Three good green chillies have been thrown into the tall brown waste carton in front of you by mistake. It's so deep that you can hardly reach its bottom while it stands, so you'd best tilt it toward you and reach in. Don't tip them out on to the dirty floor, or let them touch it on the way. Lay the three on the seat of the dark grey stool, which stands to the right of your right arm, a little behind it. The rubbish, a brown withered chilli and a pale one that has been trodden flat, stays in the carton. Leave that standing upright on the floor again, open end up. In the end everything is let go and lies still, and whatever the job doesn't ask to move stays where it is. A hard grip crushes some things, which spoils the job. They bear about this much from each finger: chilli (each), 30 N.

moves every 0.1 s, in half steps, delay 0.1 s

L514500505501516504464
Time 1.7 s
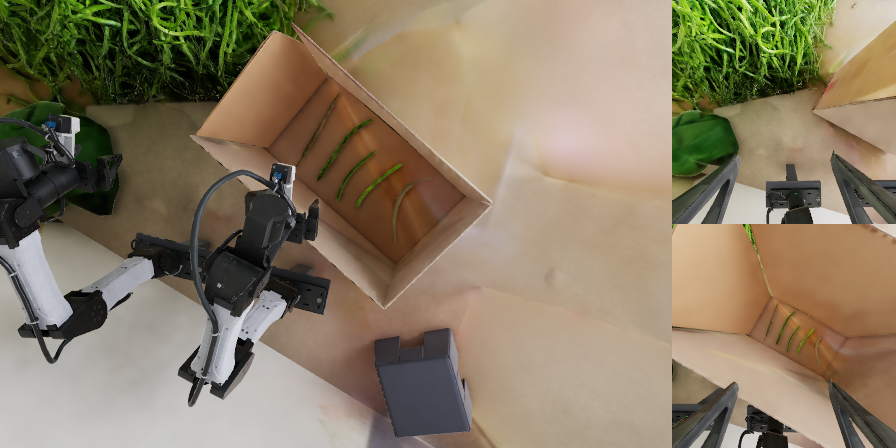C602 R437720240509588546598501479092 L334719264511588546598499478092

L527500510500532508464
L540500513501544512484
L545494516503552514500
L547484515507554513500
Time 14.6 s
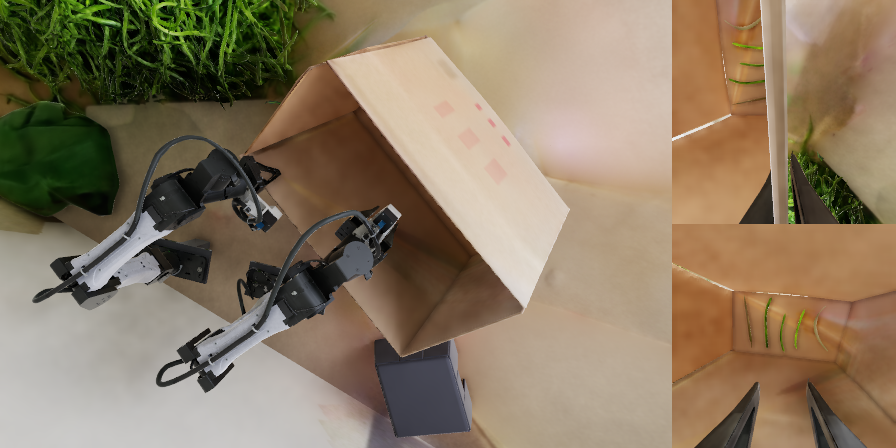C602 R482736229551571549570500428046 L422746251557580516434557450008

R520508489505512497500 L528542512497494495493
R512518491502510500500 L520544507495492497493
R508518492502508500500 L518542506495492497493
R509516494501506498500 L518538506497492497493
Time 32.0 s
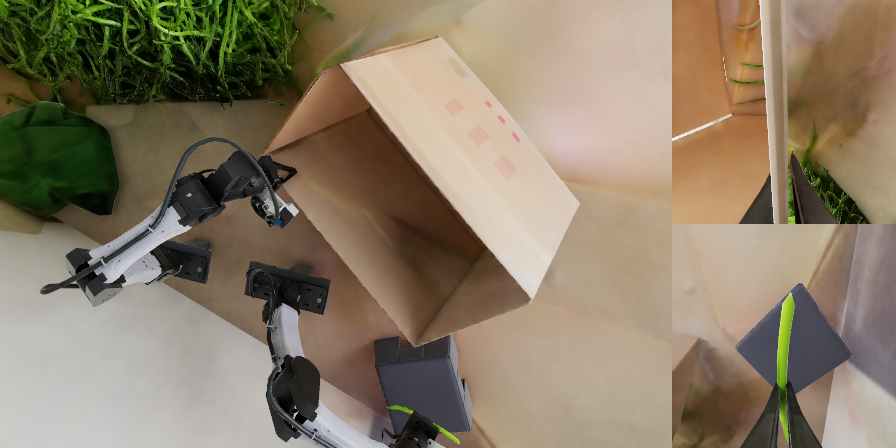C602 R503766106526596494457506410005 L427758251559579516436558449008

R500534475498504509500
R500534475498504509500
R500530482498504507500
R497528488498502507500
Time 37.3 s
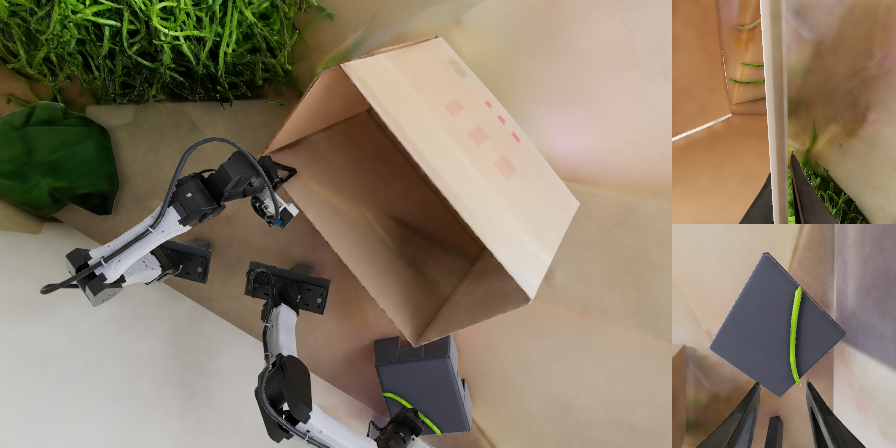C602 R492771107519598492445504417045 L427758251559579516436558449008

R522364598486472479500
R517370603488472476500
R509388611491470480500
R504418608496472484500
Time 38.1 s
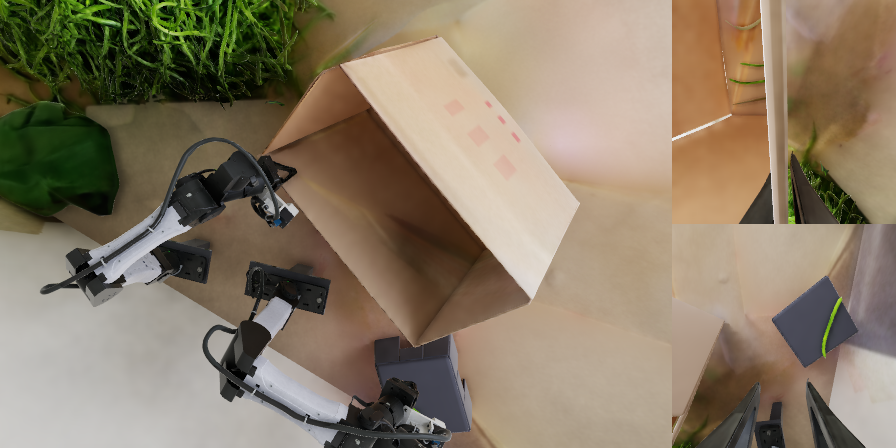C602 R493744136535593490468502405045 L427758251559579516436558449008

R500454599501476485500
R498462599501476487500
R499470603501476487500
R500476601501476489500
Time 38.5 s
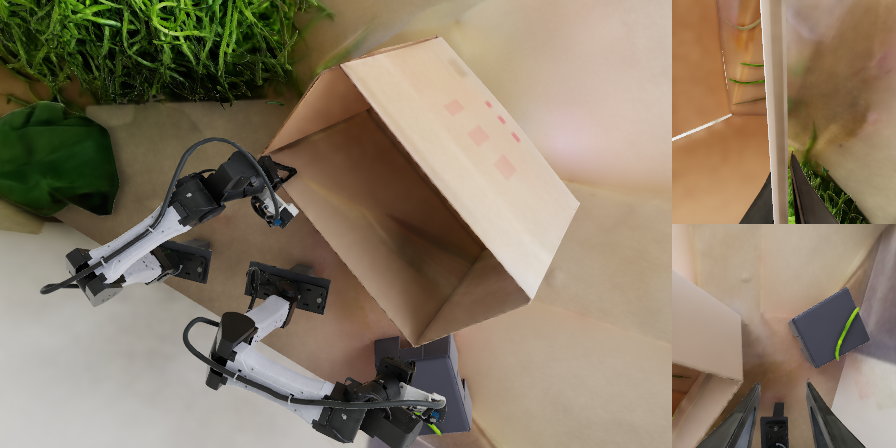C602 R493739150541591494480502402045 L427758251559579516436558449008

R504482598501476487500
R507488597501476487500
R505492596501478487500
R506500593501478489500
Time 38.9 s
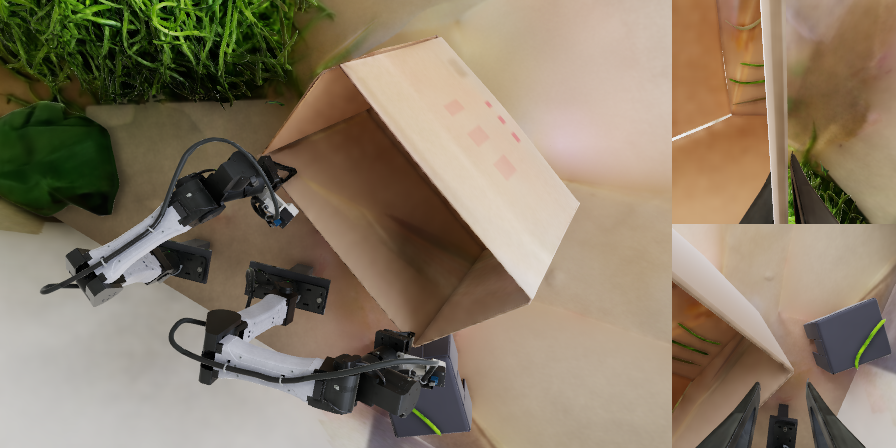C602 R494739166545589501494504400045 L427758251559579516436558449008

R507506589500478490500
R507510587500480492500
R507516585500480492500
R508518584500480492500
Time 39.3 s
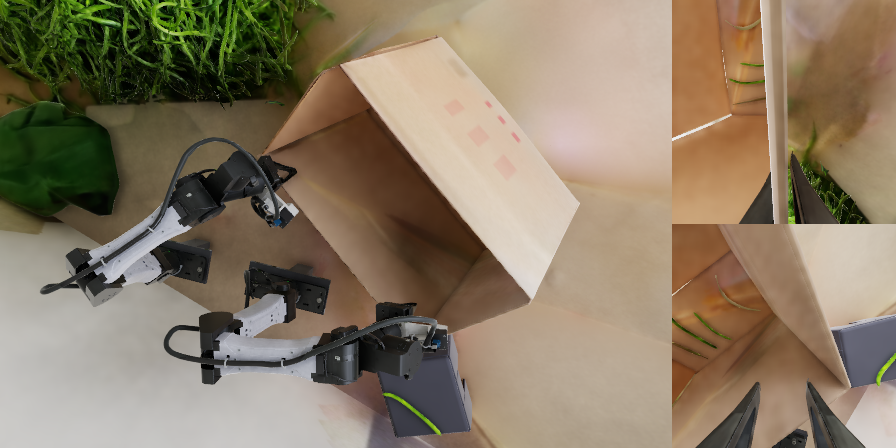C602 R496743180548588507507504400045 L427758251559579516436558449008

R507520581500480492500
R509524580500480492500
R509530580501482494500
R507536579501482496500
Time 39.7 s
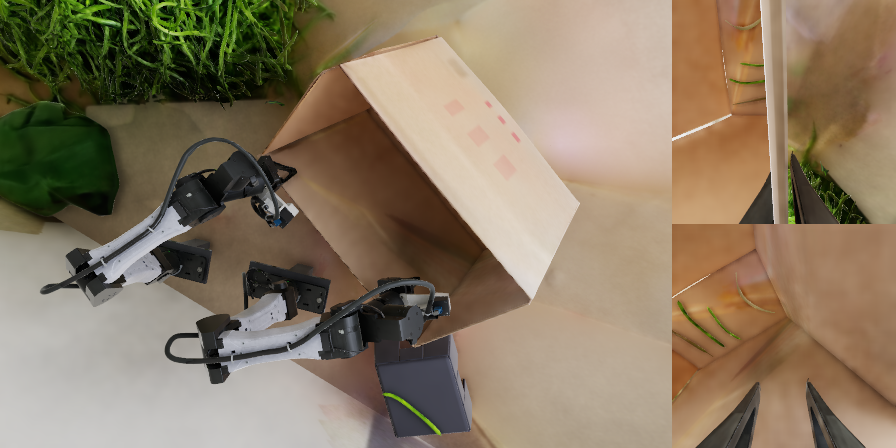C602 R498748193551585513519503402045 L427758251559579516436558449008

R509544578500482498500
R508548576500482498500
R508546576500482498500
R507548577500482498500
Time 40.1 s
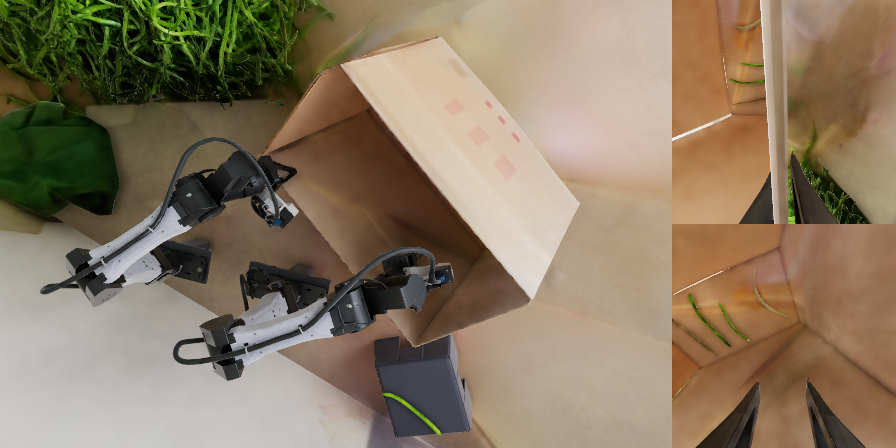C602 R500756205551584518528503404045 L427758251559579516436558449008

R507548577500482498500
R504550575500482498500
R504552575500482498500
R504552575500482498500
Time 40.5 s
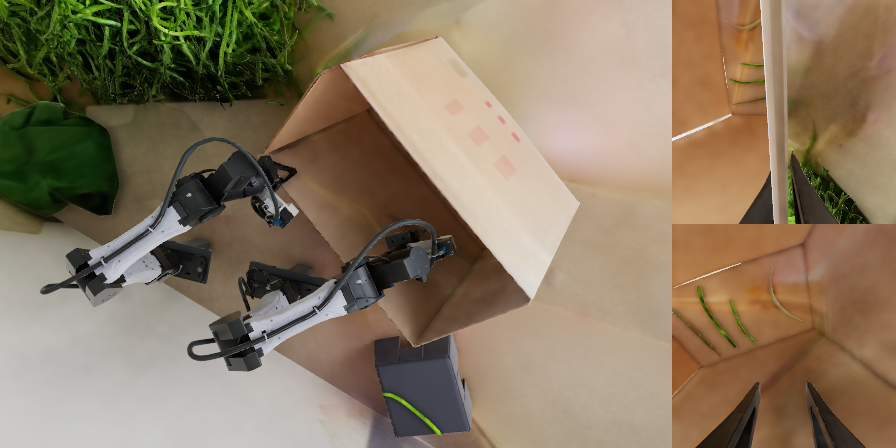C602 R503765216551583523538503407045 L427758251559579516436558449008

R504552573500482498500
R504554573500484498500
R504556573499484496500
R502558574499482496500
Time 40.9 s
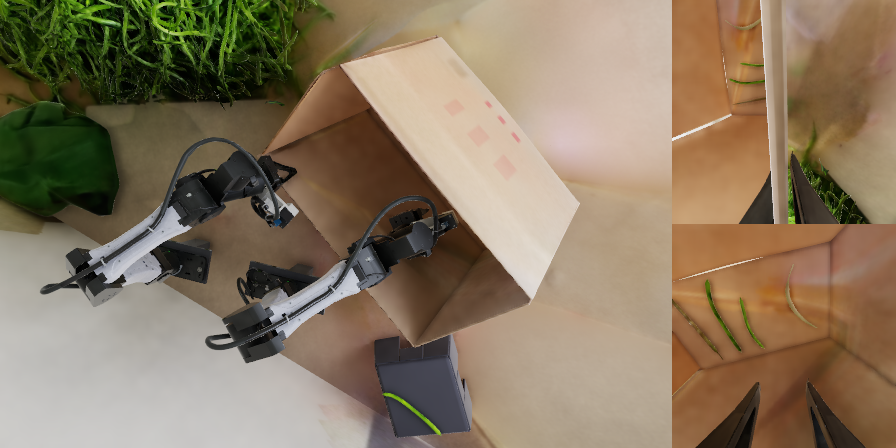C602 R505774228551581528545503411045 L427758251559579516436558449008

R499560570498484499500
R501560570498484499500
R503558571499482496500
R506556573499482494500
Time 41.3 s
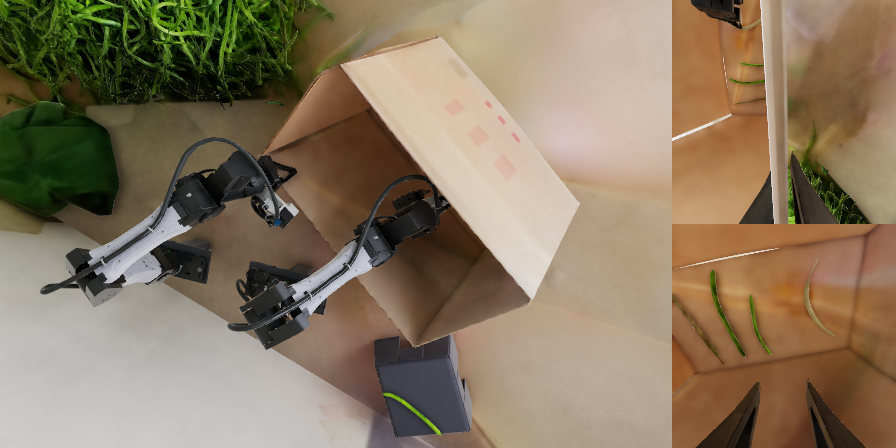C602 R506785237549581532551502414045 L427758251559579516436558449008

R508554572499482494500
R508552574501482494500
R519546576502484491500
R524540581503484489500
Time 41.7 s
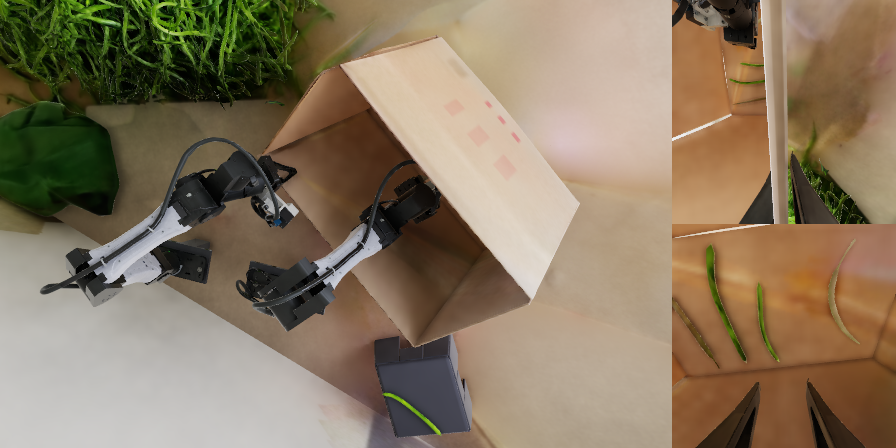C602 R506799245547581534557501418045 L427758251559579516436558449008

R526538582503484489500
R527544578503486489500
R528546573503486489500
R527544569502488491500
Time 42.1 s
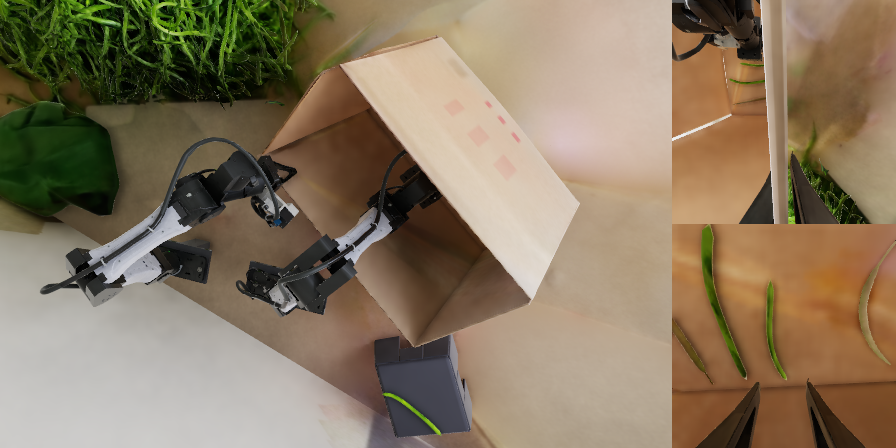C602 R510809254548579537561501420045 L427758251559579516436558449008

R520526557502490491500
R523516552502490491500
R524510548502492491500
R526512547502492491500
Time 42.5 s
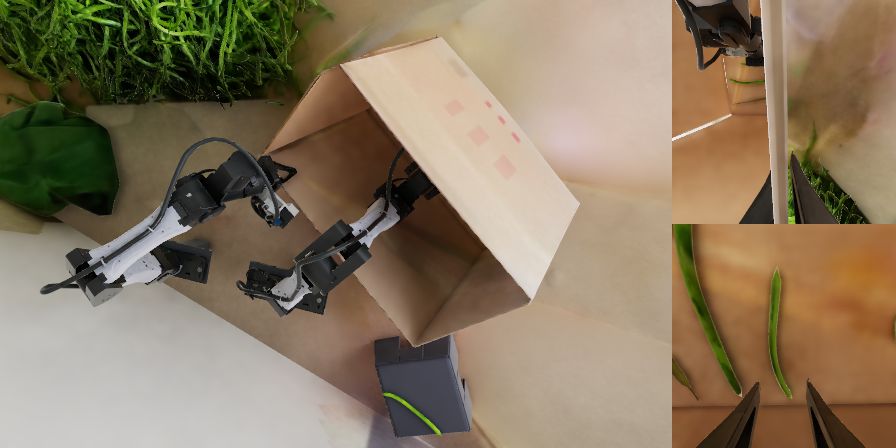C602 R512816258547579538562500422045 L427758251559579516436558449008

R521512542502494493500
R518508541502494493500
R518502539504494493500
R518498539504494493500
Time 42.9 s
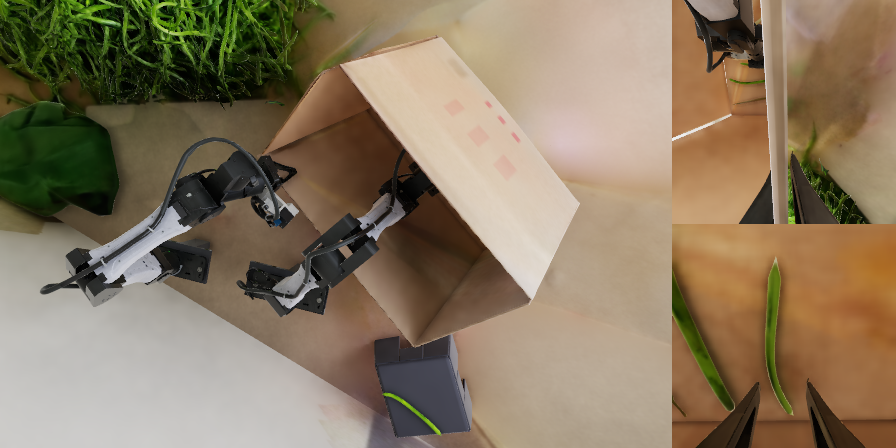C602 R514821259547580538562500422045 L427758251559579516436558449008

R516498539502494493500
R515500537502494493500
R513500536502494493500
R508498533502494493500
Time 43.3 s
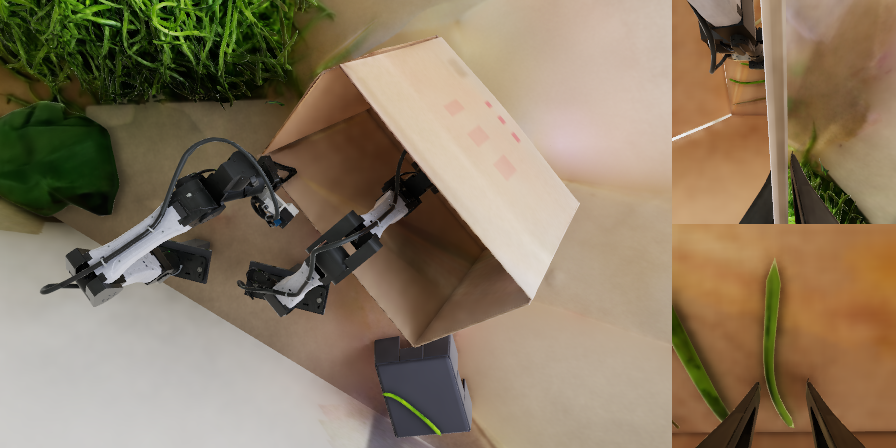C602 R516823261548579538562500422045 L427758251559579516436558449008

R508492533502494493500
R508486533502494493500
R508484533502494493500
R508486531502494493500
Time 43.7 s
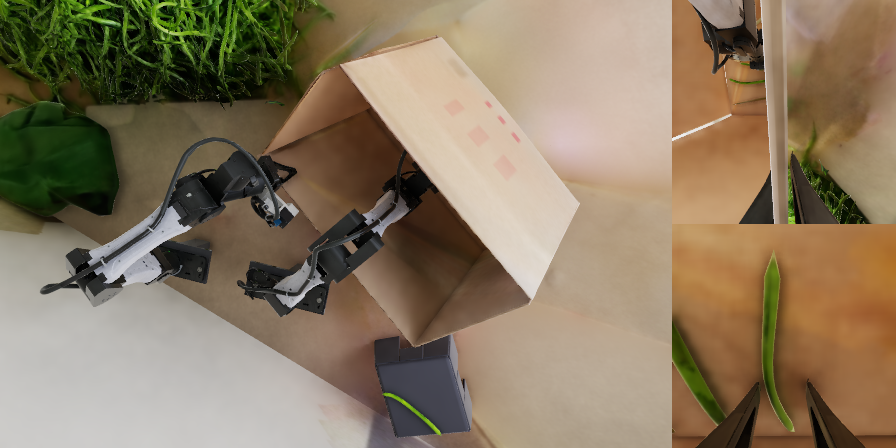C602 R516823261548579538562500422045 L427758251559579516436558449008

R506488532502494493500
R504490526503494495500
R501496514
R501498506
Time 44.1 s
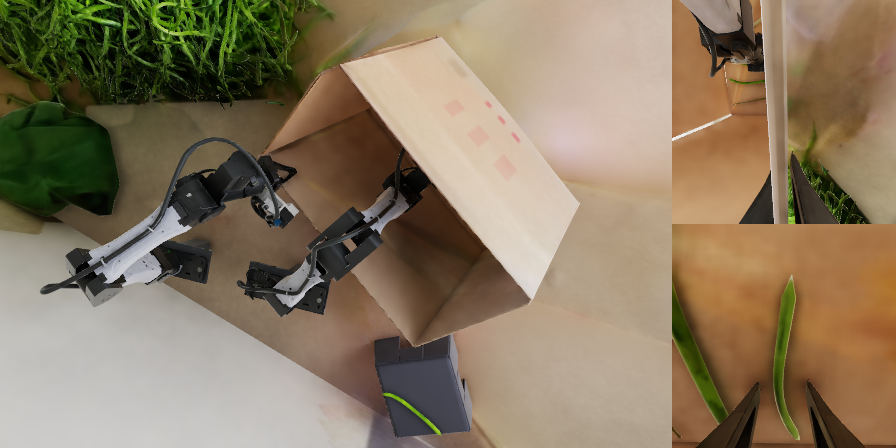C602 R516822264549578540564499423045 L427758251559579516436558449008

hold
hold
R500500502500500500461
R500500502500498500461
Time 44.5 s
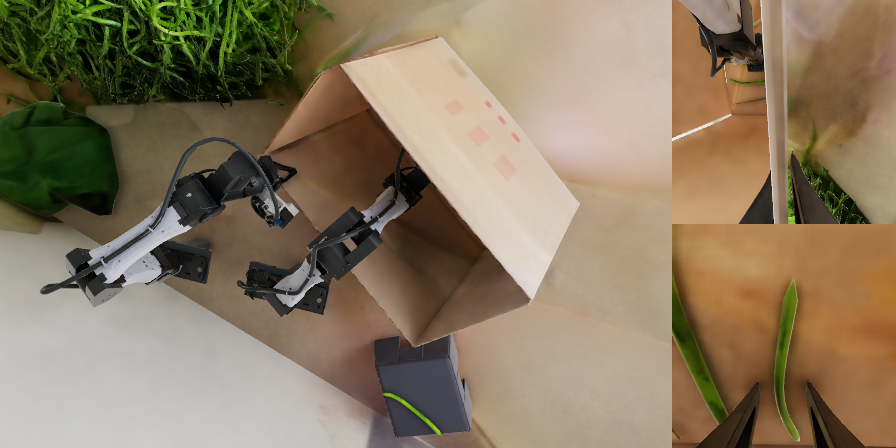C602 R517822264549577540564498423023 L427758251559579516436558449008

R500500500500500500484
hold
hold
hold
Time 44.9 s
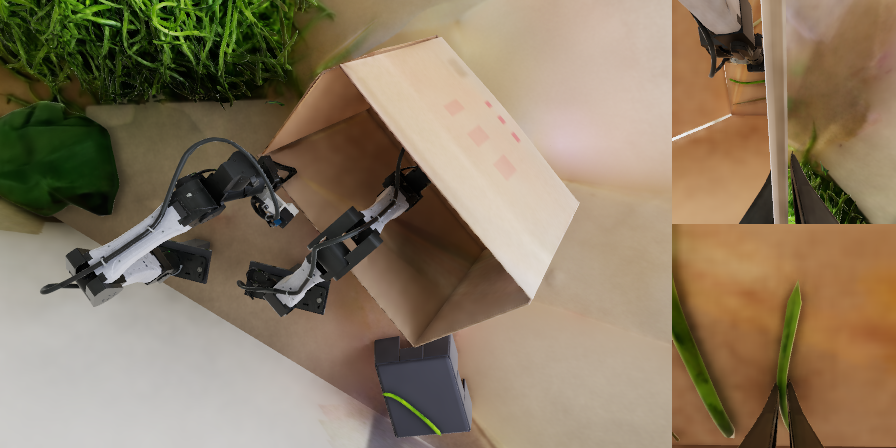C602 R517822265549577540564498423006 L427758251559579516436558449008

R483462482
R467424467
R460386446500504502500
R472352445504508499500
R485342438505514497500
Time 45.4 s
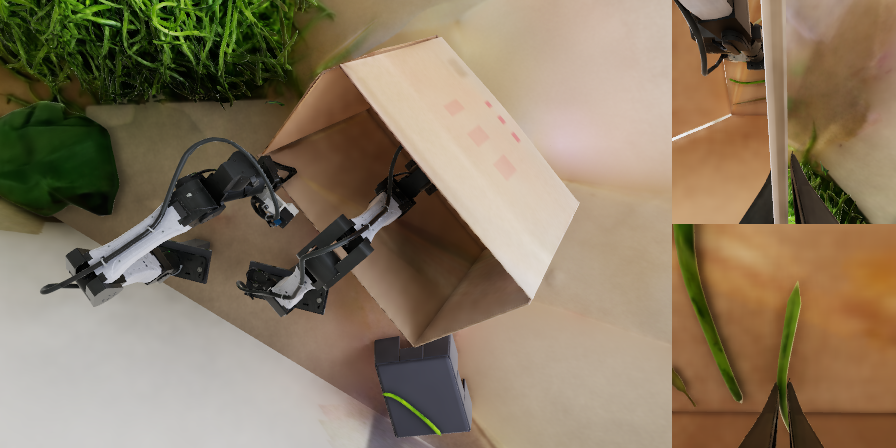C602 R510811259547580538564498423006 L427758251559579516436558449008

R484356428504516499500
R487374413505522503500
R487380406505524503500
R489382404505526503500
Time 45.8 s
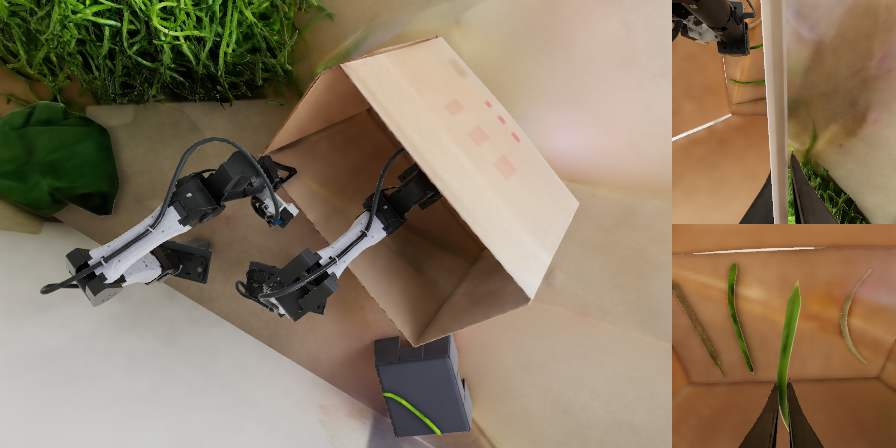C602 R508790249549580535559500419006 L427758251558579516436558449008

R489380404504526501500
R488384402504526501500
R490386400504528501500
R492384399506530499500
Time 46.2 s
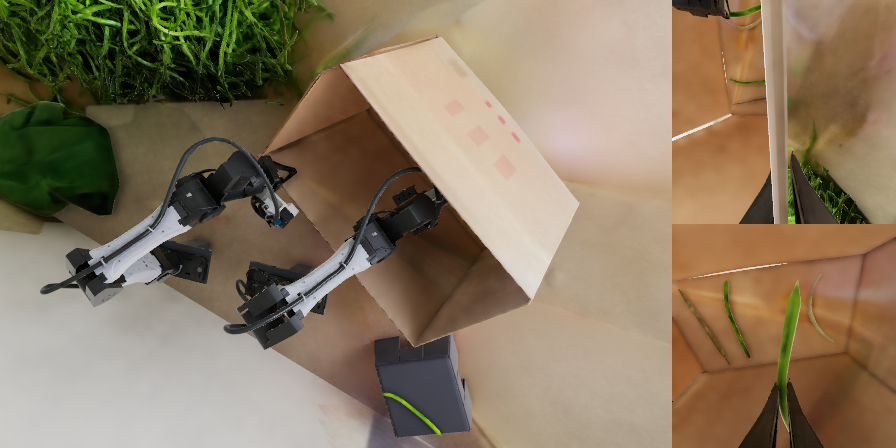C602 R505773234549582529550501413006 L427758251558579516436558449008

R497376404507530494500
R501368405508530492500
R500366401508532490500
R499372397508532492500
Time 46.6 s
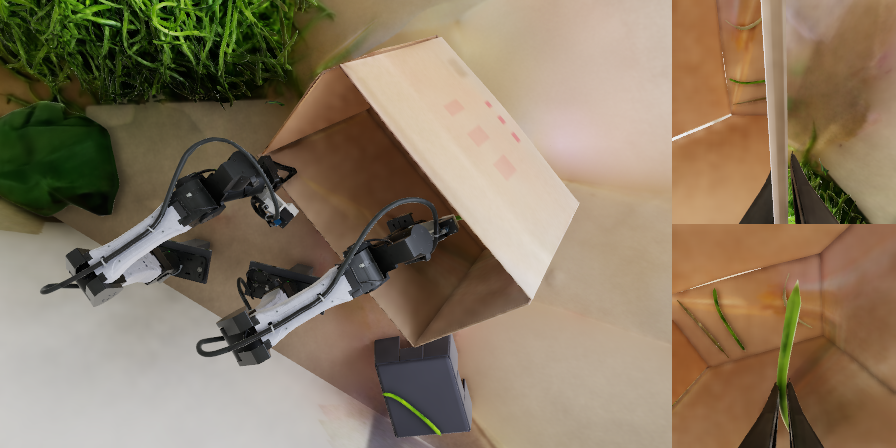C602 R503757219551583523538503407006 L427758251558579516436558449008

R495378394508532492500
R498412426506524490500
R497444462506514490500
R494472485505508495500
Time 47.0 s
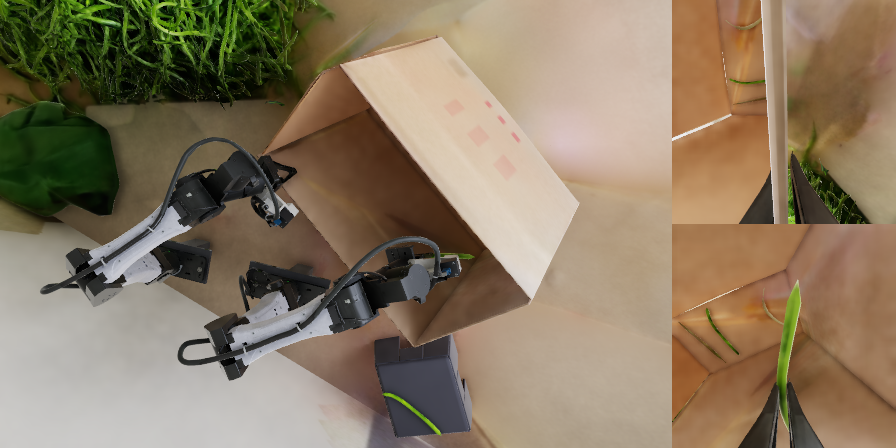C602 R504743208556581518526503404006 L427758251558579516436558449008

R493482487503506497500
R493482487503506497500
R493482487503506497500
R493484489
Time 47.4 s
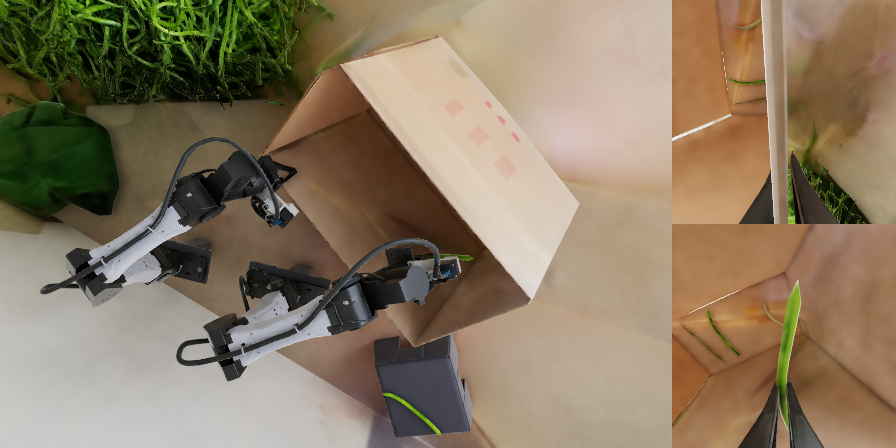C602 R504743208556581518526504403006 L427758251558579516436558449008

R496488491
R499496494
R499502496
hold
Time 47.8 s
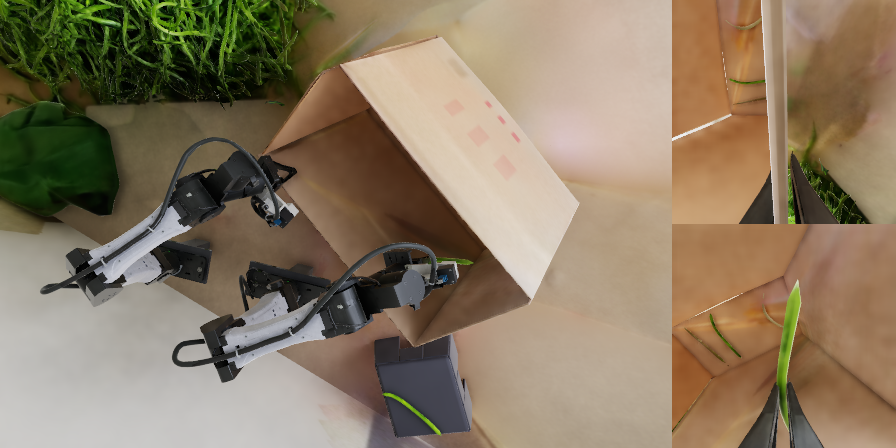C602 R503741207558580518524505403006 L427758251558579516436558449008

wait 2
R495476464499510502500
R491448428501518504500
R496428417503522497500
R500424426504520491500
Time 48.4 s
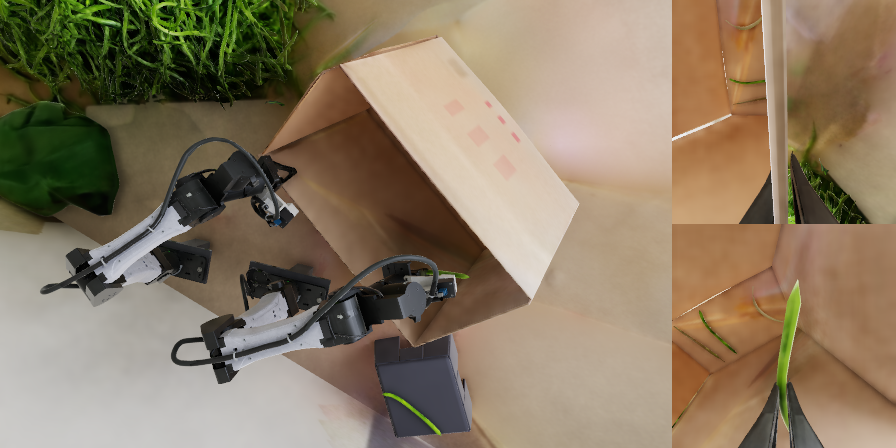C602 R502737196555582511514504401006 L427758251558579516436558449008

R496438435503518495500
R498458433502518501500
R501468428502518501500
R503476427503516503500
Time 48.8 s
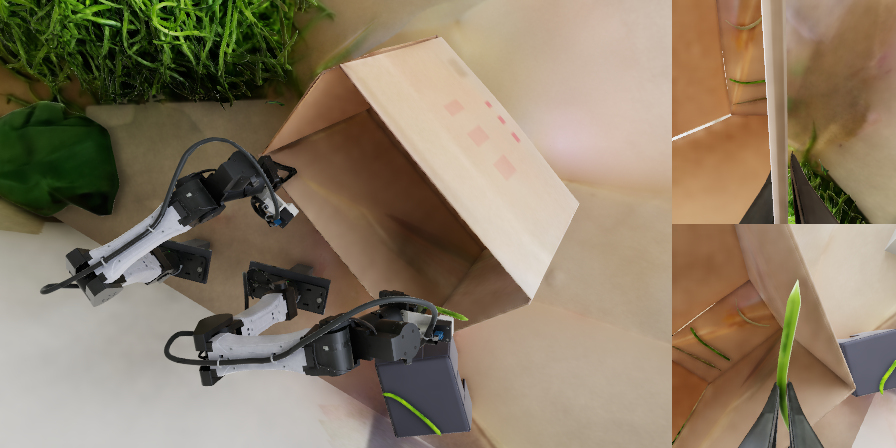C602 R500728182557582503499505400006 L427758251558579516436558449008

R505492429504514507500
R509504430504514509500
R512518431503514512500
R514526433503512514500
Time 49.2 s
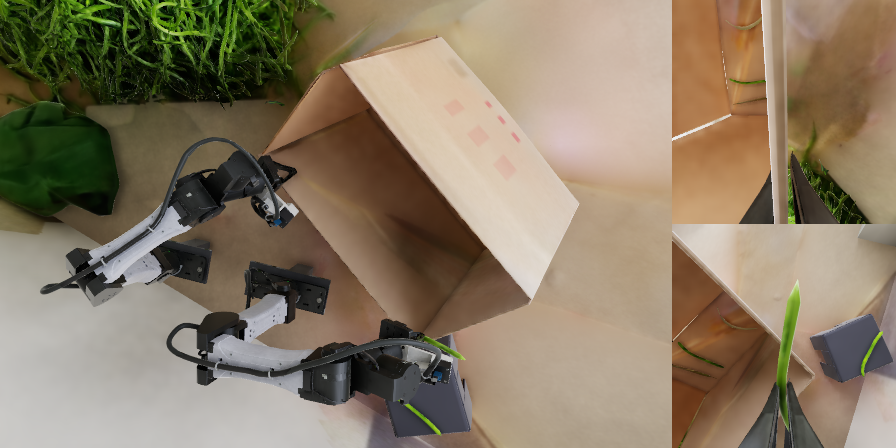C602 R499727167553585496484506401006 L427758251558579516436558449008

R514530433503512514500
R516534432503512514500
R515542435505510513500
R517546434505510513500
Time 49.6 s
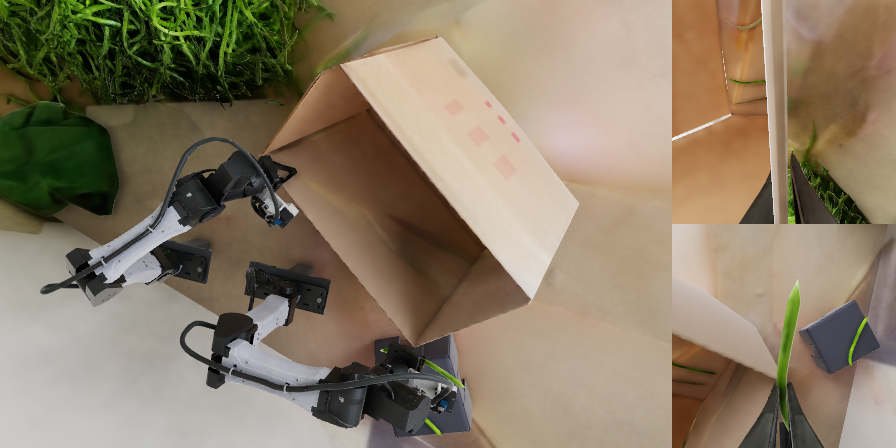C602 R500732154546589491472505404006 L427758251558579516436558449008

R517548436506510515500
R520552439505508513500
R519556442505508513500
R519558442507508513500
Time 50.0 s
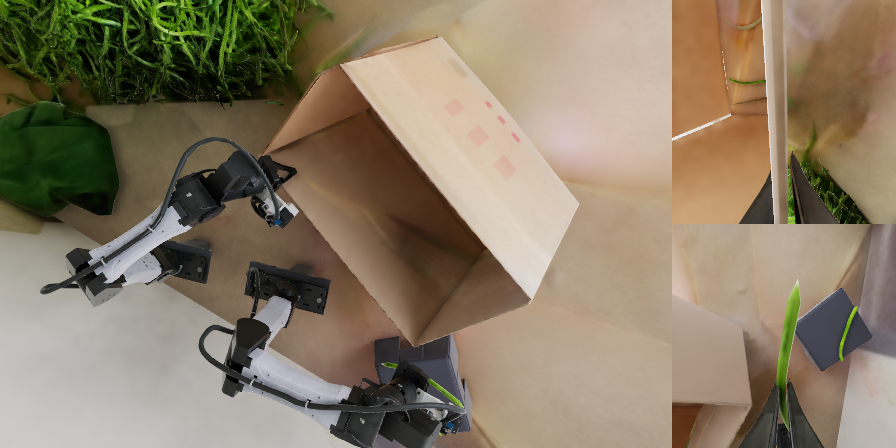C602 R501741142536593490462505408006 L427758251558579516436558449008

R521562441507508511500
R523564443506508509500
R522564445506508509500
R520570448507506511500
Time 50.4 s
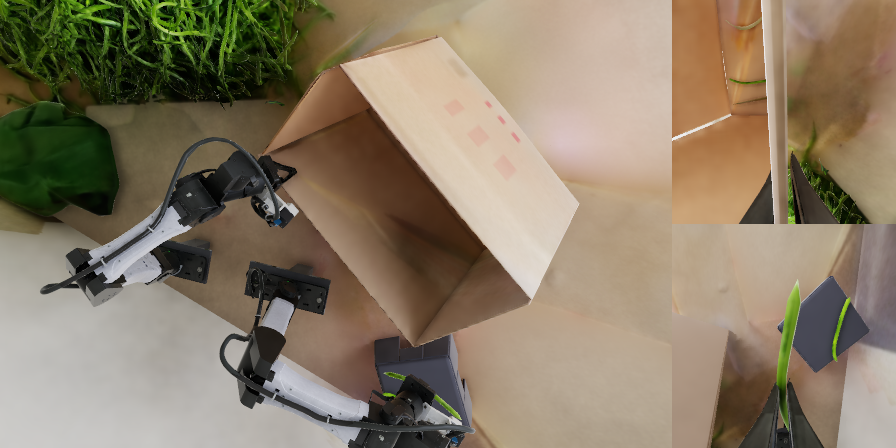C602 R502750132529595490454504411006 L427758251558579516436558449008

R522574447504506509500
R521574450504506507500
R517576453504506507500
R514584455504506509500
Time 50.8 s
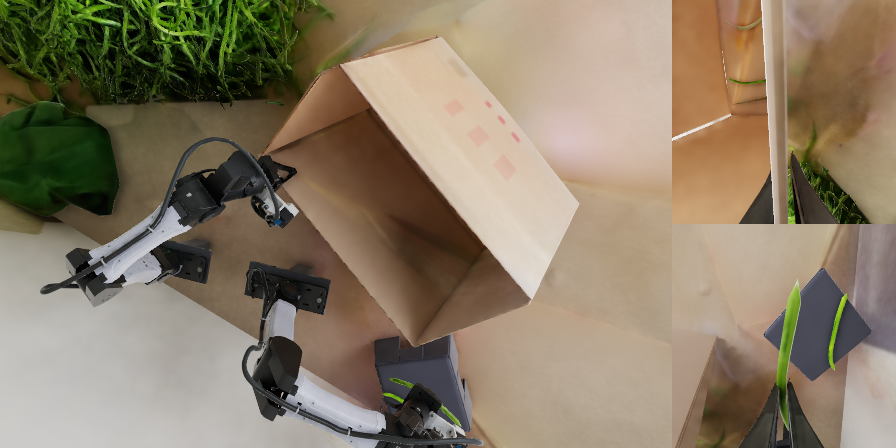C602 R504761123524596490448504415006 L427758251558579516436558449008

R510590458505506511500
R508596465505506511500
R505600470505506511500
R500598475505504511500
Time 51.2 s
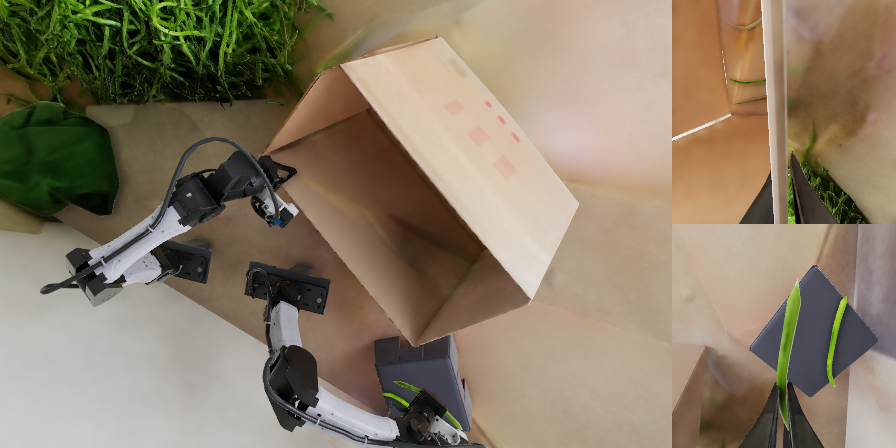C602 R507772116522597490444504417006 L427758251558579516436558449008

R491586488505504511500
R489580497505502511500
R490574500504500509500
R490574502504500509500
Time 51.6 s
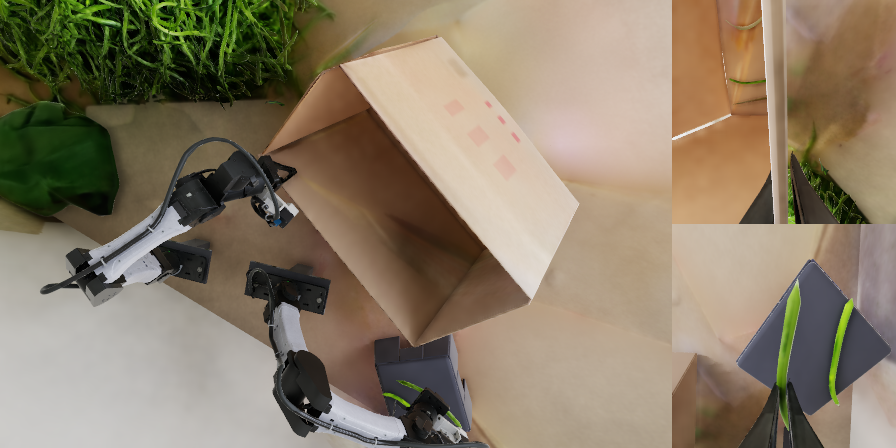C602 R507780114521597490443504418006 L427758251558579516436558449008

R486572503504500509500
R487564505504500509500
R487558505504500509500
R489556505504500509500
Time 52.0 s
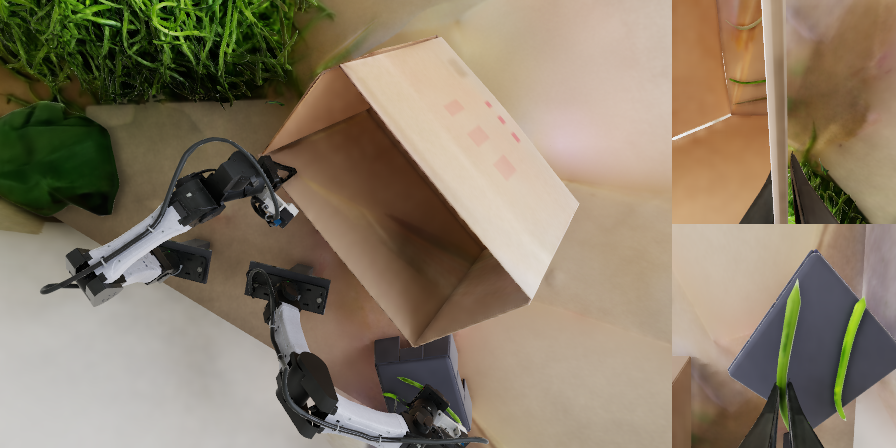C602 R507785113520597490442504418006 L427758251558579516436558449008

R489556505504500509500
R487556505504500509500
R487554505504500509500
R485548506504500509500
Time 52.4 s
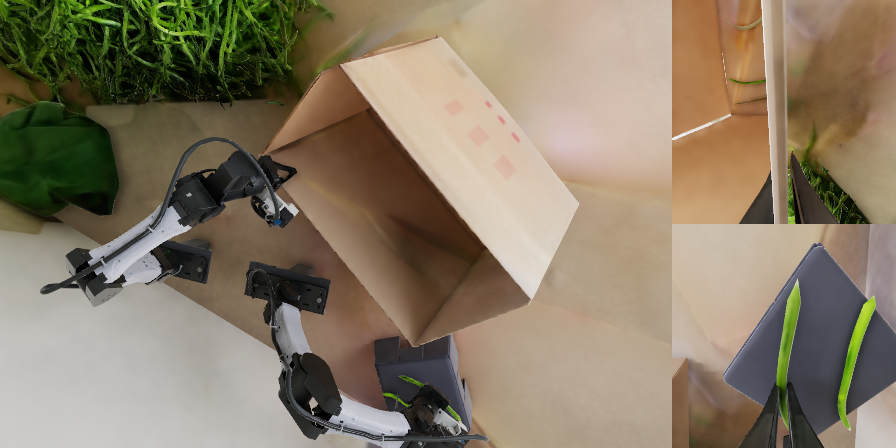C602 R507788113520598490442504418006 L427758251558579516436557449008

R487544505504500507500
R487540505504500507500
R487538505504500507500
R487536507504500507500
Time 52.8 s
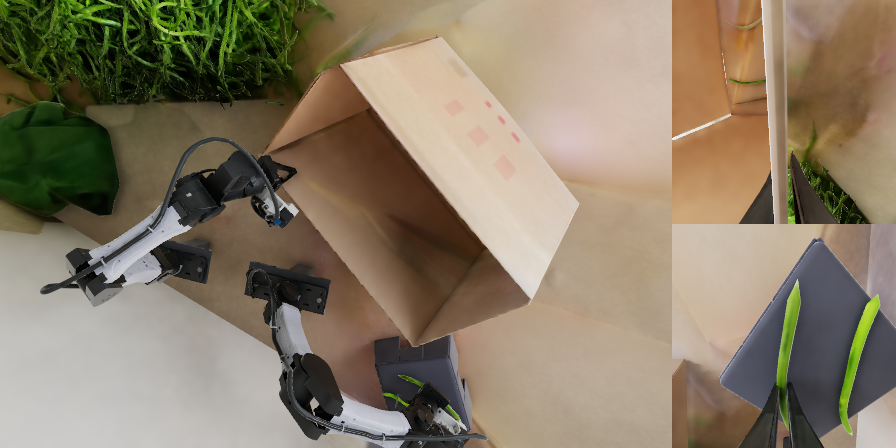C602 R507789113520598490442504419006 L427758251558579516436557449008

R487536507504500507500
R489532507504500507500
R493520504
R498506500
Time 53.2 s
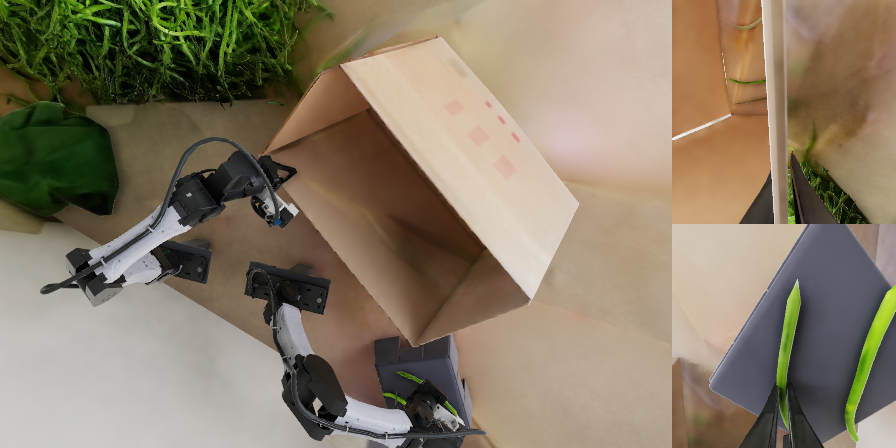C602 R505794114516598492442503419006 L427758251558579516436557449008

hold
hold
R500498500500500500539
R500498500500500500539
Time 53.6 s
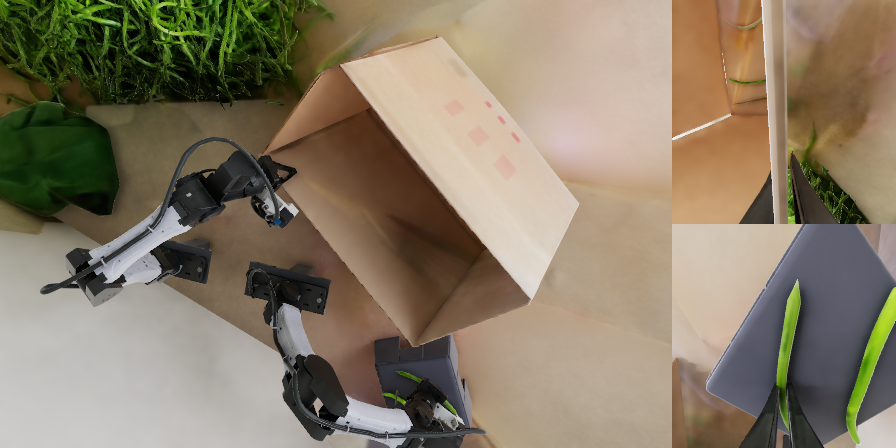C602 R505794114516598492442503419026 L427758251558579516436557449008

R499450504500498498519
R498402509
R499356521496492493500
R524362504489492480500
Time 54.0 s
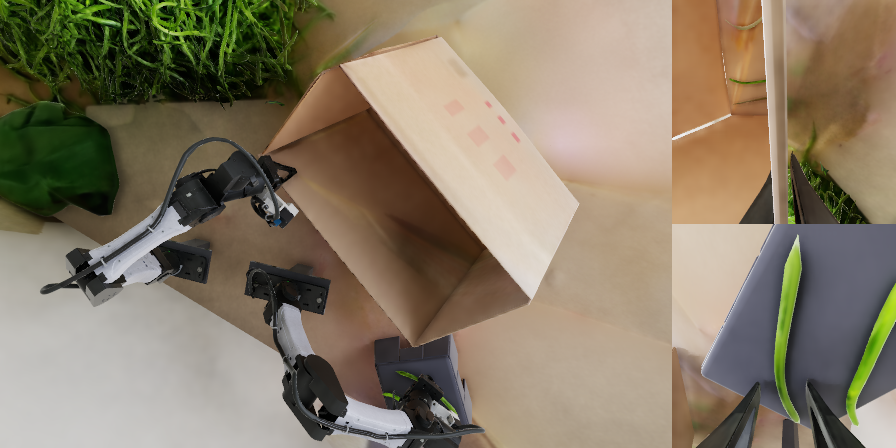C602 R500789117509600497442503419044 L426758251558579516436557449008

R523346511486490475500
R508352539491484480500
R499344562491478482500
R503334578489474474500
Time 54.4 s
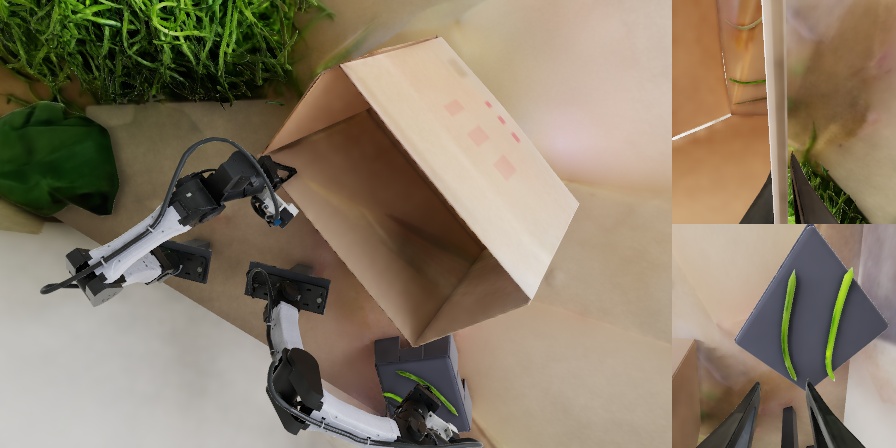C602 R498771121514599494444503417044 L426758251558579516436557449008

R503336586488470470500
R495350598490468469500
R491366607493466471500
R491394607496468474500
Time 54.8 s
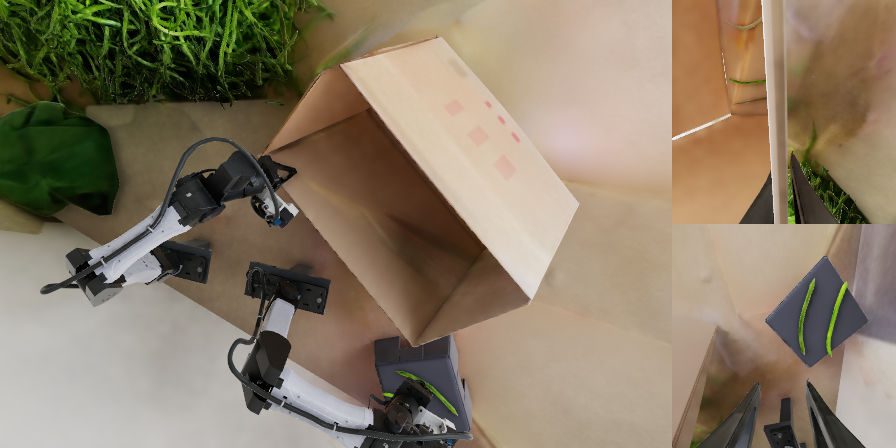C602 R497749133526596490456503410044 L426758251558579516436557449008

R488420602499470480500
R487442596501472485500
R486462600501472489500
R489470604503470487500
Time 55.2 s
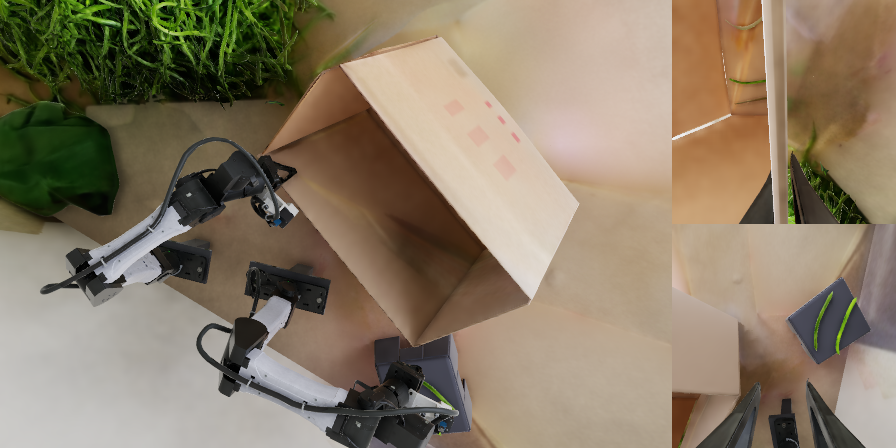C602 R496739147536593492469504405044 L426758251558579516436557449008

R489474604503472487500
R494478602503472487500
R501486603503474487500
R500492601503474487500
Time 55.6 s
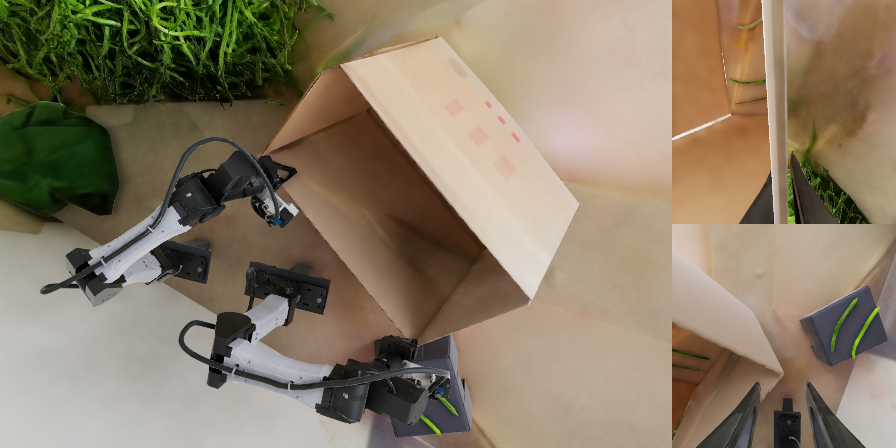C602 R495738163540591498485504401044 L426758251558579516436557449008

R499500597503476489500
R499504595503478489500
R498506593502478491500
R497512589502480491500
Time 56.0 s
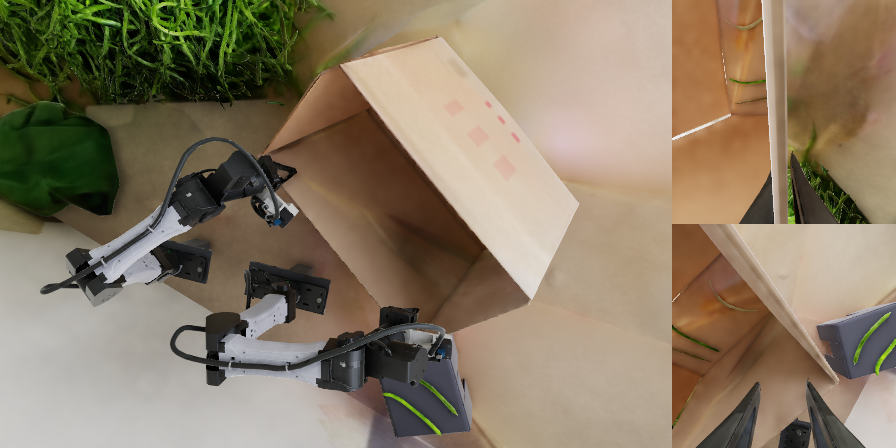C602 R497741178544590505499506400044 L426758251558580516436557449008

R500512584502480491500
R498514583502480491500
R500516582502480491500
R500520582500480492500
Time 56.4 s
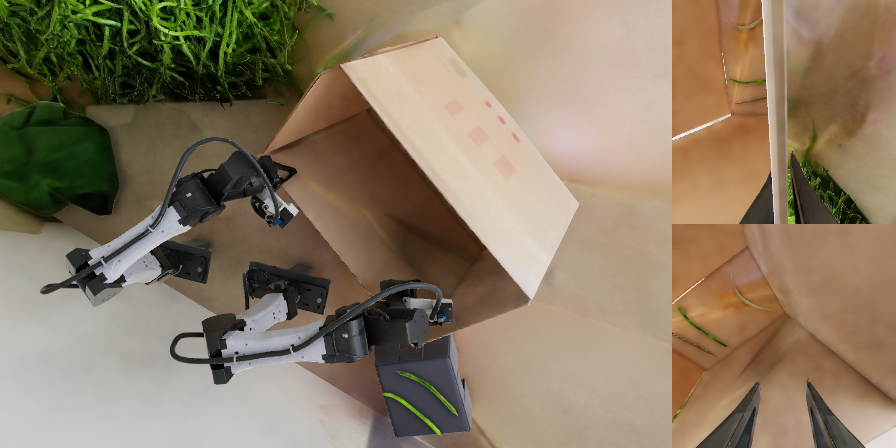C602 R498746192546588511511506401044 L426758251558580516436557449008

R500524582500482492500
R499530581501482494500
R499536581499482496500
R499538579500482498500
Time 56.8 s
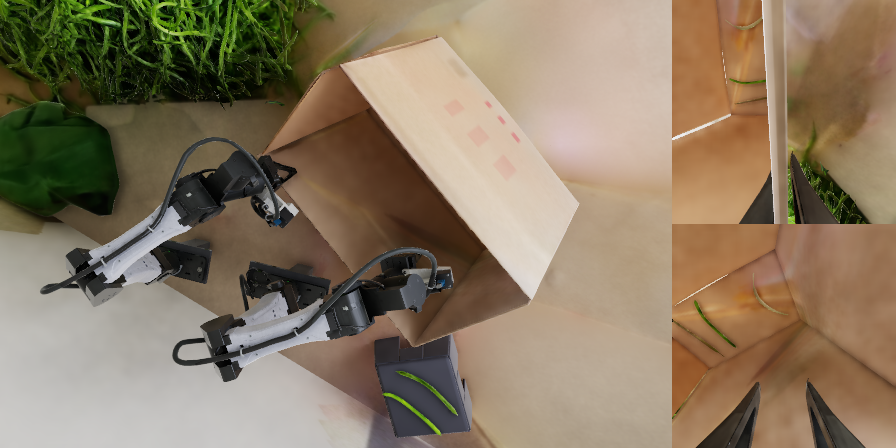C602 R499751206549585517523506403044 L426758251558580516436557449008

R499538581499482496500
R497540579499482496500
R497540579499482496500
R496542577499482496500
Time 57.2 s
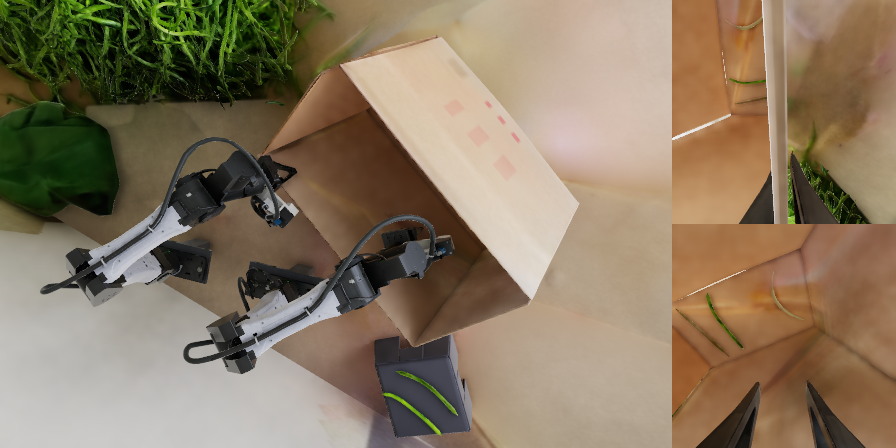C602 R500758219550584522533505406044 L426758251558580516436557449008

R496542577499482494500
R494542578499484494500
R492544578499484494500
R494544576499484494500
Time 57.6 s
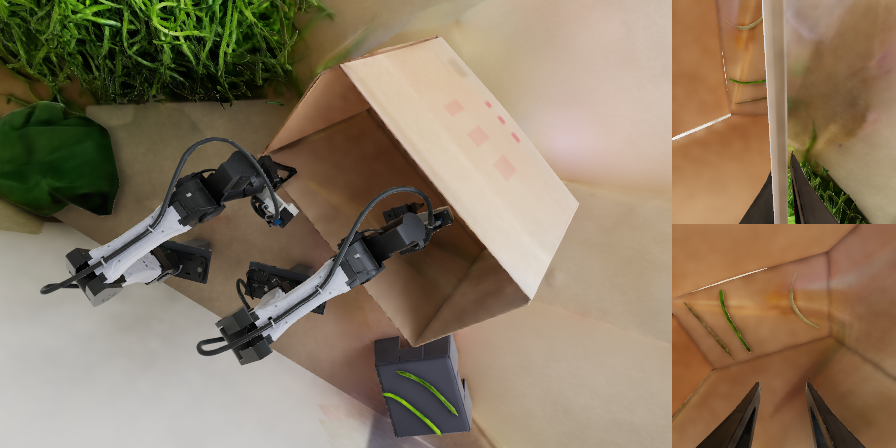C602 R501765232551581527542504409044 L426758251558580516436557449008

R493546574497484497500
R493546574497484497500
R494546576499482494500
R494542578500482492500
